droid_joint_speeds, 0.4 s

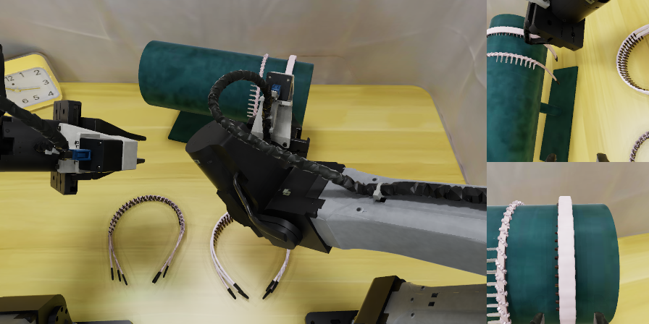R joints 54 72 34 -3 67 36, 285 -99 181, 92 -30 -26, -30 -95 4, 31. L joints 0 54 51 -57 51 100, 203 100 226, 31 -78 -54, -79 10 -60, 25. Camera -58 -21 592, 54 -4 -84, -4 -100 2

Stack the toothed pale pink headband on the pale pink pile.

[-0.05, 0.04, -0.02, 0.13, -0.03, -0.07, 0.66, 0.00, 0.00, 0.00, 0.00, 0.00, 0.00, 0.72]
